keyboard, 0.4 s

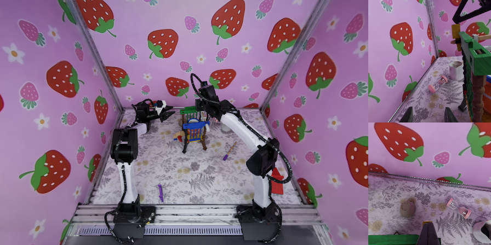R 96 576 632, -13 54 83, 99 -1 16, 0. L -79 662 653, 94 0 35, 34 22 -91, 34. Camera 882, -1 77 64, 100 1 0

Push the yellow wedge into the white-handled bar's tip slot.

R> a1 f7 i1
